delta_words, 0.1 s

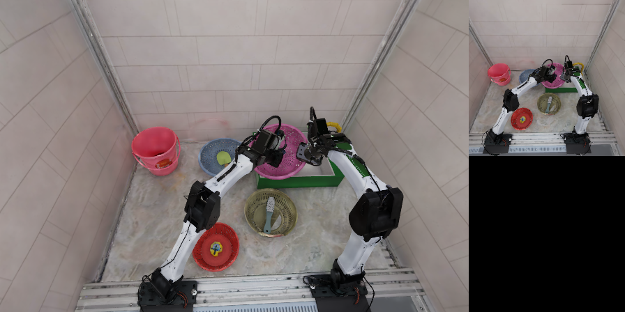R 297 705 588, -9 88 46, -93 -24 27, 12. L 203 722 613, 62 61 49, -72 19 67, 26. Camera 909, 0 76 65, 100 -1 0

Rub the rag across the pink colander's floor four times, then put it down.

R left 4 up 15 away 2 tipaway 3 tipleft 1 close 12 L left 8 up 19 away 1 tipaway 2 close 26
